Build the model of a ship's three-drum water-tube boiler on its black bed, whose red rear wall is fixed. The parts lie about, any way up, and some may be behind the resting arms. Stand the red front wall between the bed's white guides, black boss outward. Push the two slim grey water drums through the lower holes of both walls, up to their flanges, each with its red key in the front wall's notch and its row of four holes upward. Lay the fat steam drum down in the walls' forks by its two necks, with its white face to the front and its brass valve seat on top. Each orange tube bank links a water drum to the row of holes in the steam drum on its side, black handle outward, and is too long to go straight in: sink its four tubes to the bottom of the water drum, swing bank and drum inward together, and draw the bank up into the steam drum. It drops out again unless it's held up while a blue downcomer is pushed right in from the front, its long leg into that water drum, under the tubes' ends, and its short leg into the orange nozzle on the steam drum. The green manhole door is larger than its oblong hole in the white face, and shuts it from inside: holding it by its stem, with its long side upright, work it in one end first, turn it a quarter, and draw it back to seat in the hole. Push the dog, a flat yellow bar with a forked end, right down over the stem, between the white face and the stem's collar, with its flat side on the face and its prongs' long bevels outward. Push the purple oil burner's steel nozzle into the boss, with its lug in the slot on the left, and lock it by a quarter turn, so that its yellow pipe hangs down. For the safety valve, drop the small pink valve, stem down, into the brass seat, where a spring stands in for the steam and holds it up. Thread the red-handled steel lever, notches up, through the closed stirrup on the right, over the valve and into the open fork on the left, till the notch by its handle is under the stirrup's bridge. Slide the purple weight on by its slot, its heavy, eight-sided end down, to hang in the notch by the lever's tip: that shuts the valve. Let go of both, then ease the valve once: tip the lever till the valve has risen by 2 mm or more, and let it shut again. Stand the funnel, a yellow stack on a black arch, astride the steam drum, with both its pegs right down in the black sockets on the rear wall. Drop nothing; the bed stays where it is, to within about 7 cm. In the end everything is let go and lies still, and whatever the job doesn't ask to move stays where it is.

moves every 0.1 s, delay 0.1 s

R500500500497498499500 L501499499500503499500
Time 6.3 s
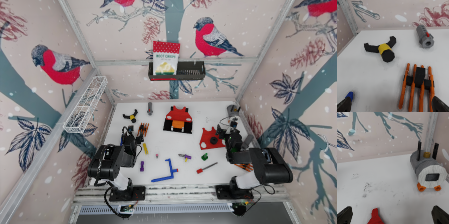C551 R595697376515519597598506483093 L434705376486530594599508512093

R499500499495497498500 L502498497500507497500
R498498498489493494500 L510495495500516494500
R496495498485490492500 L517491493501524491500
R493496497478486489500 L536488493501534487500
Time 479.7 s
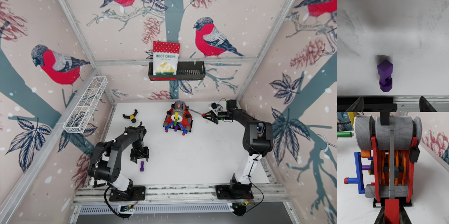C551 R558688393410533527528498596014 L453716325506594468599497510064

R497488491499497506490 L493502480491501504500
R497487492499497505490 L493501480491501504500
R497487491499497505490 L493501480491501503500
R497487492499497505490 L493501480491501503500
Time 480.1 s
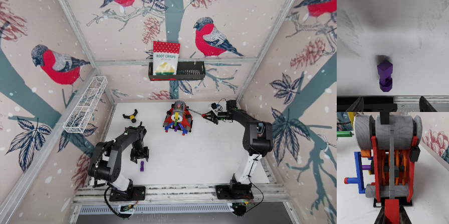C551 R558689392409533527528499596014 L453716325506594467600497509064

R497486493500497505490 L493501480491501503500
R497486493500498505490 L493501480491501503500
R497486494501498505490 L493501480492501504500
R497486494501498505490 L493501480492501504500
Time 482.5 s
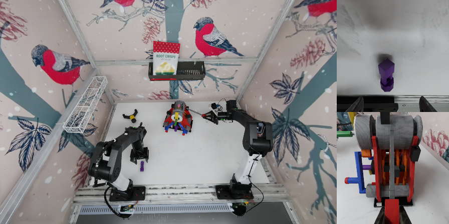C551 R558689392409533527528499596014 L452716324505594466600498509064

R497487492500497505490 L495499484493501503500
R497487492500497505490 L494499484493500503500
R497486493500497506490 L494499484493500503500
R497486493500498506490 L494499484493500502500
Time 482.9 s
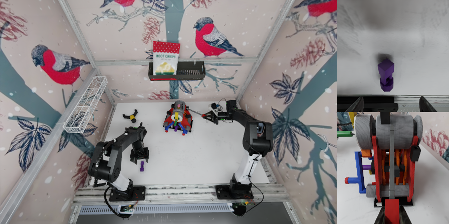C551 R558689392409533527528499596014 L452716324505594466600498509064

R497486493500498505490 L494499484493501502500
R497487493500497505490 L495499484493501503500
R497487492500497505490 L495499484493501503500
R497487492500497505490 L495499484493501503500
R497487493500497505490 L494499484493500503500
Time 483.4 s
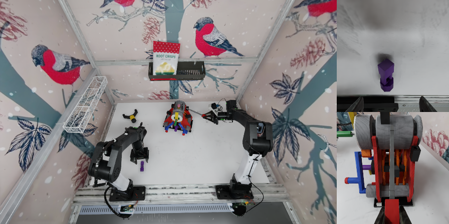C551 R558689392409533527528499596014 L452716324505594466600498509064

R497487493500498505490 L494499484493500503500
R497486493500498506490 L494499484493500503500
R497486493500498506490 L494499484493501503500
R497487492500497505490 L494499484493501503500
R497487492499497505490 L495499486494500502500
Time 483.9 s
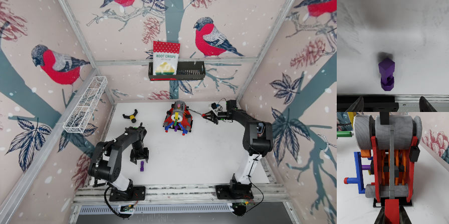C551 R558688393410533527529499596014 L452716323505594465600498509064

R497487491499497505490 L496500487495500502500
R497487492500497505490 L496500488495500502500
R497486493500497505490 L497500488495500502500
R497486493500498505490 L496499490495500501500
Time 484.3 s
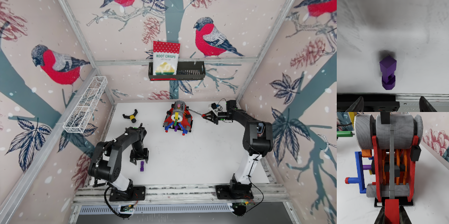C551 R558689392409533527528500596014 L452716322504593464600499509064

R497486493500498506490 L497499490495500501500
R497486494500498505490 L497506488496501502500
R497486493500497505490 L497513486496501502500
R497487493500497505490 L497518485496501502500
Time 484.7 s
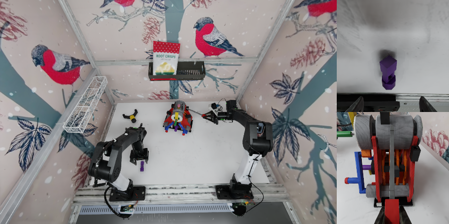C551 R558689392409533527529499596014 L452716322504593464600499509064

R497487493500497505490 L498521488497501501500
R497486493500498505490 L499520491
R497486493500498505490 L500520491
R497486493500498505490 L500517492
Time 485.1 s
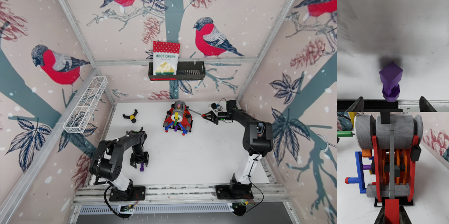C551 R558689392409533527528500596014 L451722318503592461600500508064

R497486493500497505490 L500514492
R497486493500497505490 L499509495
R497487494500498505490 L499505495
R498488495501498505490 L499503495
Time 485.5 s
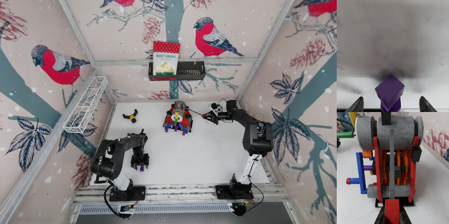C551 R558688392409532527528500596014 L451726317503593462600499507064

R498488495501498505490 L498502494
R498489495501498505490 L498502493497499502500
R498490494500498504490 L498502492497499502500
R498490494500498504490 L498501492497499502500
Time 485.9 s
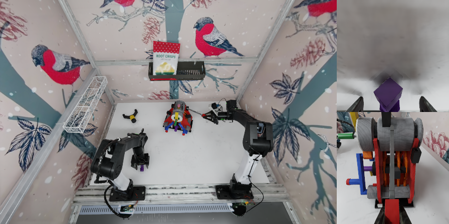C551 R558688392409532527528499596014 L452726318503593463600499507064

R498490494500498504490 L498501492497499501500
R498490494500498504490 L497501492497499501500
R498490494500498504490 L497501492497500501500
R498490494500498504490 L498501492497500501500
R498490494500498504490 L498501493497500501500
R498492495499498504490 L498501493497500501500
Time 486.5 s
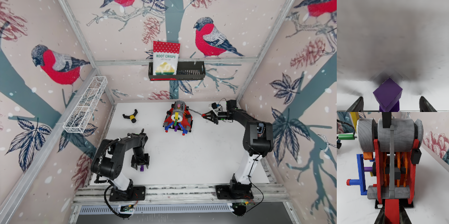C551 R558687392409531526528499596014 L452727318503593463600499507064

R499495496499499503490 L498501493
R500499498 L498501493497500501500
L498501493
L498501493497500501500
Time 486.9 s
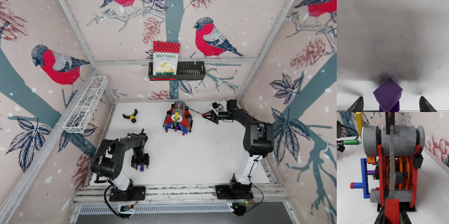C551 R557685391408528525526500596014 L452727318503593463600499507064

L498501493
L498500494
L498499496
L499499497
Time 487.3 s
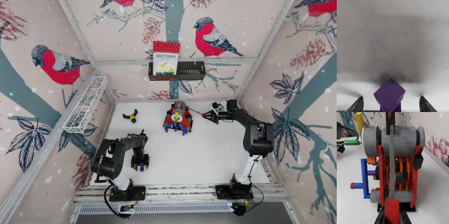C551 R557685391407528525526500597014 L451727317503592462600500507064

L499499497
L499499497
L499499497
L499499497
L499499497
L499499497
L499499497
L499499497
L499499498
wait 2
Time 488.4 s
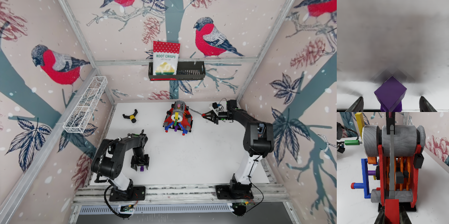C551 R557685390407528525526501596014 L451727316502592461600500507064

hold
hold
L500500500500500500460
L500500500501500500460
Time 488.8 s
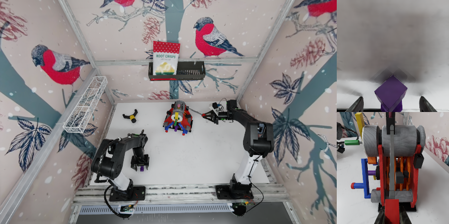C551 R557685390407528525526501596014 L451727316502592461600500507055

L500500500500500500464
L500500500501500500485
L501500501501500500489
L501500501501500500489
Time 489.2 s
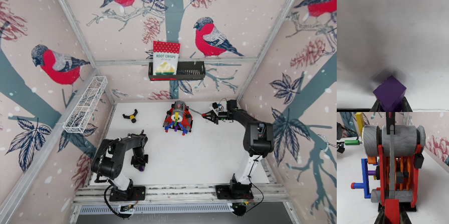C551 R557685390407528525526501596014 L451727316502592460600500507022

L500500501501500500489
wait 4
L500491501
L500481501
L499469513
L499459527502499500490
L496462553515494506490
L492468566526489512490
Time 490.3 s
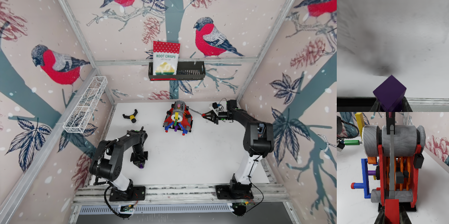C551 R557685390407528525526501596014 L451721319502592461600500507022

L488477574531486516490
L487479585536484517490
L488480597539484517490
L489482603539484516490
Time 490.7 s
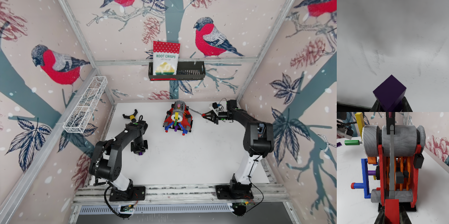C551 R557685390407528525526501596014 L449713337494598484598509518022

L489486604538484516490
L488486605538484516490
L488485607540485516490
L488482610542485516490
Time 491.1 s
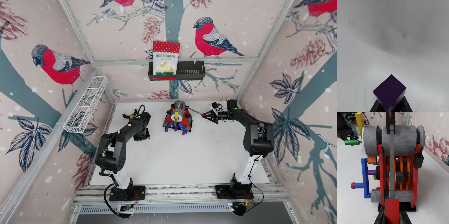C551 R557685390407528525526501596014 L447712366477596515592517536022

L488481610545484516490
L488480611547483517490
L488480607550482518490
L488479604553481519490
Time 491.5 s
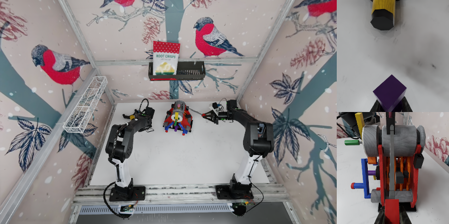C551 R557685390407528525526501596014 L444714393459582540584517551022

L489483588548483516490
L491486575543486512490
L493491553533490507490
L496496537526493504490
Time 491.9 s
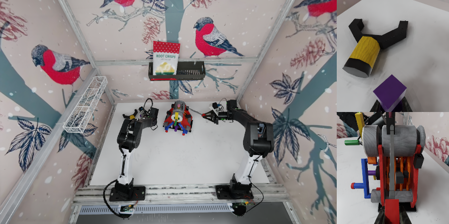C551 R557685390407528525526500596014 L442720413444560556576511564022

L498494525519495502490
L500493520516497501490
L500489517513497501490
L500487515512498501490
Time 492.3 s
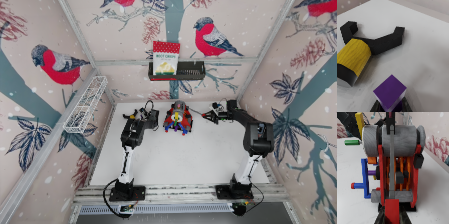C551 R557685390407528525526500596014 L442725418440552561574505568022

L500487513510498501490
L500487512509498501490
L499489511508498501490
L499489511508498501490
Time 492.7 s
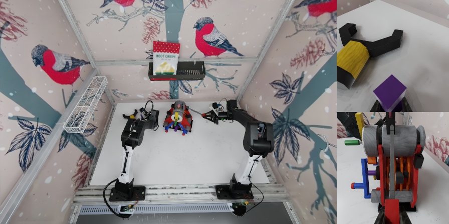C551 R557685390407528525526500596014 L442724419440550563573503568022

L499489510508498501490
L500489511508498501490
L500489511508498501490
L500489511508498501490
L500489511508498501490
L499489511508498501490
L500489510508498501490
L500489509507499500490
L501489508506499500490
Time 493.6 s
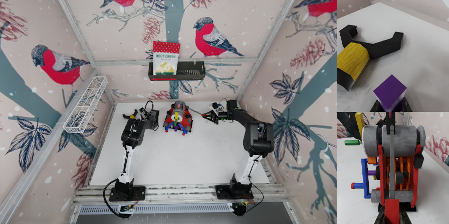C551 R557685390407528525526500596014 L442724420439548563572502569022

L500491507505499500490
L501492507504499500490
L501492507504500500490
L501492507504500499490
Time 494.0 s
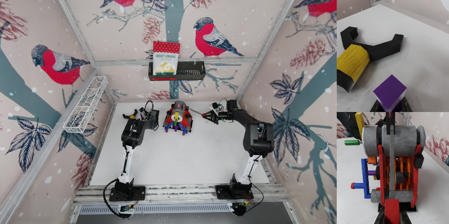C551 R557685390407528525526500596014 L442723421438547563572501569022

L501493506504500499490
L501493506504500499490
L502493506504500499490
L501493506504500499490
L502493506504500499490
L502493506504500499490
L502496505504500500490
L501500505505500501490
L501503504505500501490
L500507502505499502490
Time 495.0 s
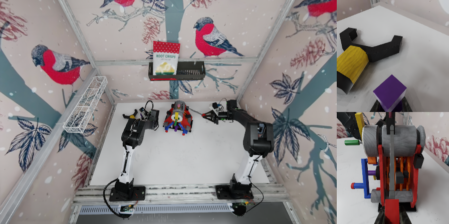C551 R557685390407528525526500596014 L442723421438546564572501569022

L499508500504499502490
L499509499504499502490
L500505499503500502490
L500501500503500501490
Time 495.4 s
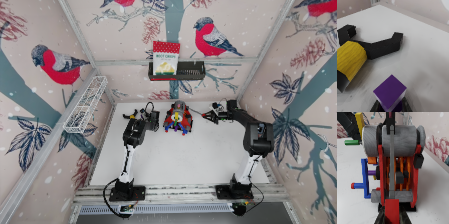C551 R557685390407528525526500596014 L441726421437544564572501570022

hold
hold
hold
hold
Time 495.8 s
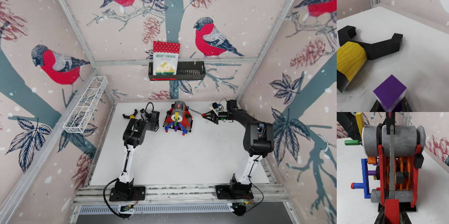C551 R557685390407528525526500596014 L441726421437542565572500570022

hold
hold
hold
hold
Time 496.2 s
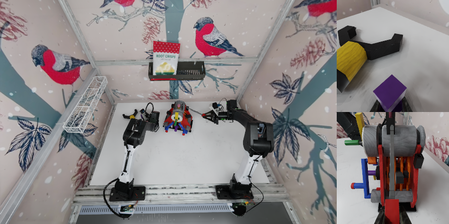C551 R557685390407528525526500596014 L441726421437542566572499570022

hold
L500501499500500500520
L500501499500500500520
L500501499500500500515
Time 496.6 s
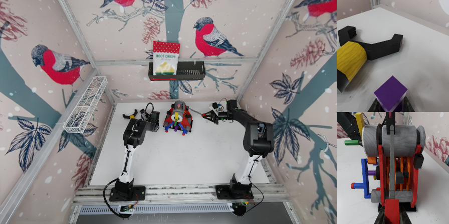C551 R557685390407528525526500596014 L441726421437541566572499570025

hold
hold
L500502500
L505499494
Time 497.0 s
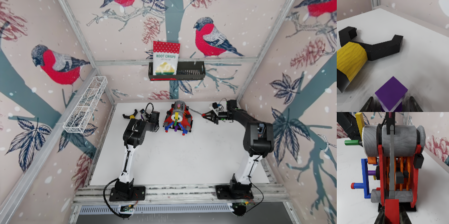C551 R557685390407528525526500596014 L441726421437541566572498570040

L511496489
L516491483498501500500
L520483481499502499500
L516471480494512496500
L510460480491521494500
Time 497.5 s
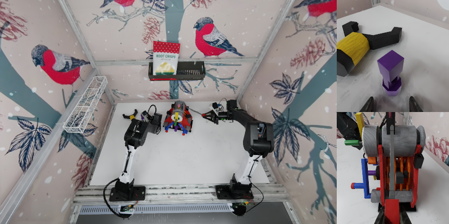C551 R557685390407528525526500596014 L446727416437541566573502568040

L501442481487532492510
L493427485486539490510
L490431490485544490512
L493444493483547490507
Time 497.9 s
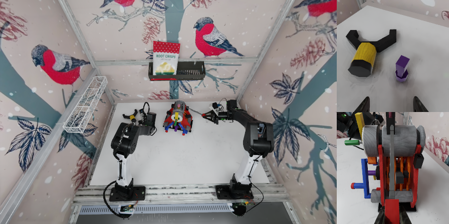C551 R557685390407528525526500596014 L443711408458553573588504547050

L504477498481545492500
L513502501480543493500
L520513510486532494500
L520517517492522495500
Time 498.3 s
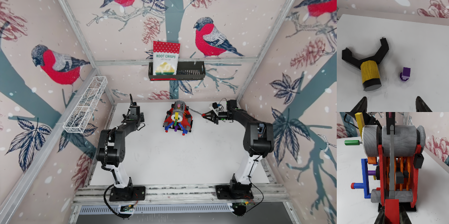C551 R557685390407528525526500596014 L438701408484565575598503518055

L517517516495513496500
L512511514498508496500
L508497511501505496500
L506487510503504496500
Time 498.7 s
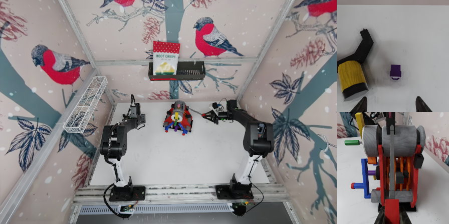C551 R557685390407528525526500596014 L441711411497573569600503502055

L505484509504503497500
L504485508504503497500
L504485508503503497500
L504486508503503497500
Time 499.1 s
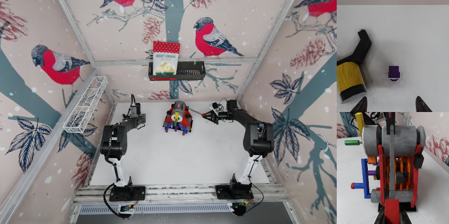C551 R557685390407528525526500596014 L442711412497572569600503501055

L504485508503502497500
L504486507503502497500
L504487507503502497500
L504487507503502497500
L504487507503502497500
L504487507503502497500
L504487507503502497500
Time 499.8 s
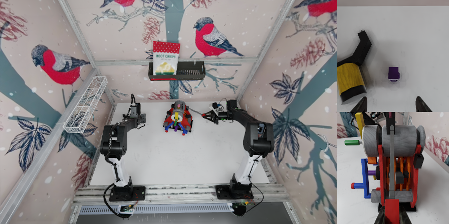C551 R557685390407528525526500596014 L442710412498572569600503501055

L503488506503502497500
L502492503502501497500
L500495501
L499496500
